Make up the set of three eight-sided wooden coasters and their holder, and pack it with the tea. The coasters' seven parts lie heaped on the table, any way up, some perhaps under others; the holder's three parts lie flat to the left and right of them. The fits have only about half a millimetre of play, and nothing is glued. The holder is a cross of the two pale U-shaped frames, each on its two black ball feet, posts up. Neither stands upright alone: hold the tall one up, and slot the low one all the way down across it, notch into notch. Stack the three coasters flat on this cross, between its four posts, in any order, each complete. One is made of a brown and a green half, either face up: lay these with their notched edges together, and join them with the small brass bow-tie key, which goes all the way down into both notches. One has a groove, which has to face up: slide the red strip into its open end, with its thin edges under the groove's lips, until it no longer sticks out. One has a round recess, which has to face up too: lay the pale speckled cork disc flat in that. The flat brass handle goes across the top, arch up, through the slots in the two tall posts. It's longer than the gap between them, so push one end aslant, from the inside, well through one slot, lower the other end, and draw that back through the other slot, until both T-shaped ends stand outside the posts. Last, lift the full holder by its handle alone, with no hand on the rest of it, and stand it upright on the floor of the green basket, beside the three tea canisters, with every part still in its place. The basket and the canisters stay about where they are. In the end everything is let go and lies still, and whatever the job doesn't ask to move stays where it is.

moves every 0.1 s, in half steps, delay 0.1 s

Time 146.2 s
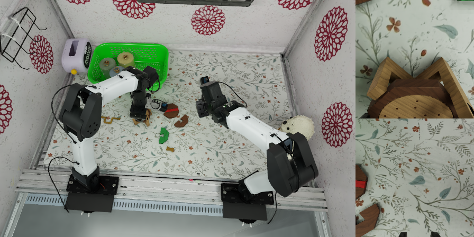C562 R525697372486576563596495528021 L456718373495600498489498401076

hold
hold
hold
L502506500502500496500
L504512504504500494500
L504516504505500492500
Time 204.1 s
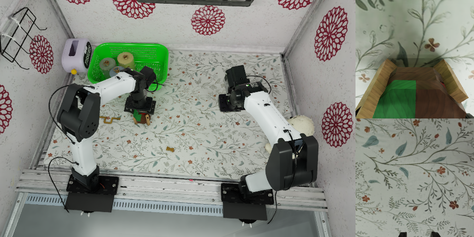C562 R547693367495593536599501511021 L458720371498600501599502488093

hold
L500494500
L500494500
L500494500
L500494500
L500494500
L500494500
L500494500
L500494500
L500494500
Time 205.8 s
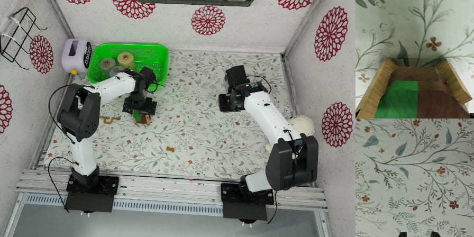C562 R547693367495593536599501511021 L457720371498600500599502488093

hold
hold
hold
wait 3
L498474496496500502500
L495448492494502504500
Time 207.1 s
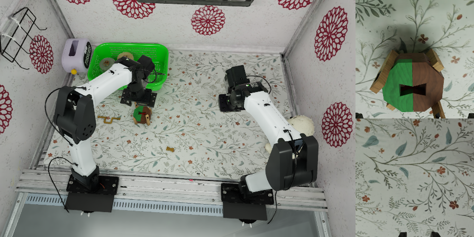C562 R547693367495593536599501511021 L458704372500600503599500483093

L508484473494538504494
L520484472496544502488
L528484468500550502488
L531488464500550502488
L531490462500550500488
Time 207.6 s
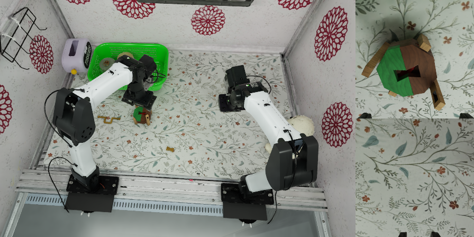C562 R547693367495593536599501511021 L460701368499600501591501459075

L529496462498546502488
L527502462498542502488
L529506458496542502488
L529508456496542502488
L530510452496544502488
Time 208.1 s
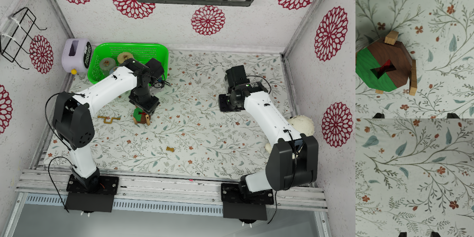C562 R547693367495593536599501511021 L466698363501600503577501437052

L532512449496544504488
L534512447496546502488
L534512447498546502492
L532512449498546502500
L534510451498544502500
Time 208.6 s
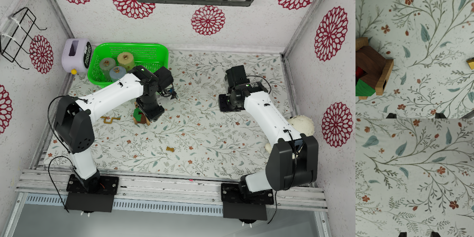C562 R547693367495593536599501511021 L472699354500600502557502418036

L537510453498544502500
L537512453498544502500
L535512453498544500500
L533514455498544500500
L533516459498542500500
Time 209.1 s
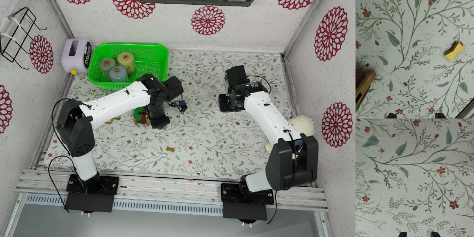C562 R547693367495593536599501511021 L479699347501600502533502406036

L533518459498542500500
L533524461500542500500
L535528465500542498500
L535542465500546500500
L535550465500550500500
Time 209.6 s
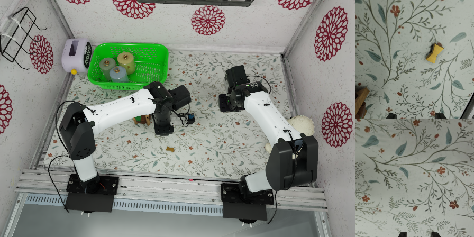C562 R547693367495593536599501511021 L485700341502600503508503400036

L532560470498548500500
L526564476498544500500
L521562484498536502500
L517552489496524502500
L513550487496520504500
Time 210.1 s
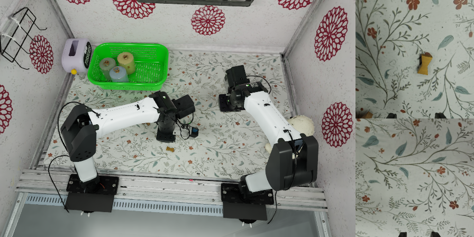C562 R547693367495593536599501511021 L488706338504600503484504401036

L509550485496518504500
L505552482494516506500
L505552482494516506500
L507550483494516506500
L505552482494516506500
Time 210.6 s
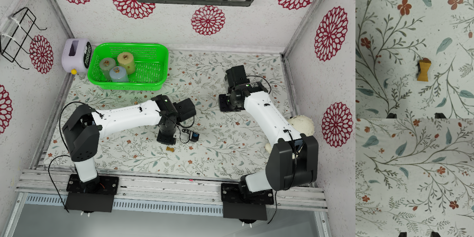C562 R547693367495593536599501511021 L489709338504600503476504403036

L505548482494512506500
L503542484494508506500
L503536486494506506500
L501534488494504506500
L501534486494504506500
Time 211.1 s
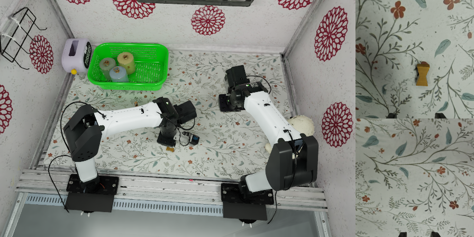C562 R547693367495593536599501511021 L490711337504600503472504404036

L501534486494504506500
L499530488494504506500
L499518492
L502504496
hold
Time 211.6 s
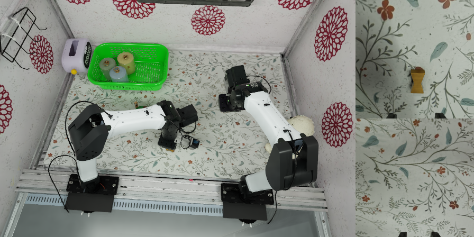C562 R547693367495593536599501511021 L490715336501600501470501405036

hold
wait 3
L498520502
L496538502500498498500
L494550504
L498544506
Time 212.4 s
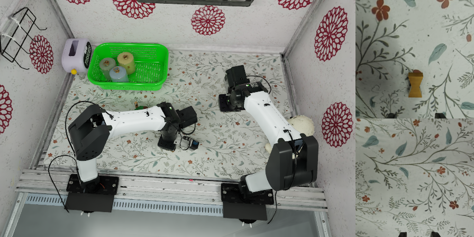C562 R547693367495593536599501511021 L488719335500600500470500405036

L507536510
L511528509
L507526508
L505518508
L502518506
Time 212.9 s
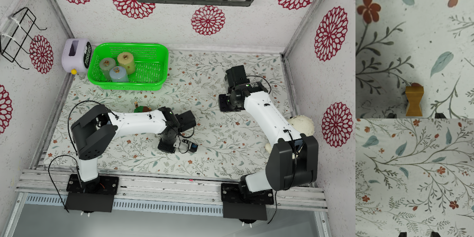C562 R547693367495593536599501511021 L489725335502600500470501405036

L500518504
L498522502
L496524502500500502500
L498518502
L498512504
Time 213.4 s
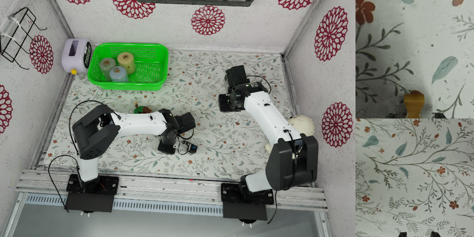C562 R547693367495593536599501511021 L489728335502600500470501405036

L498506504
L498504504
L498504504
L496504504
L496504504
L498504502
hold
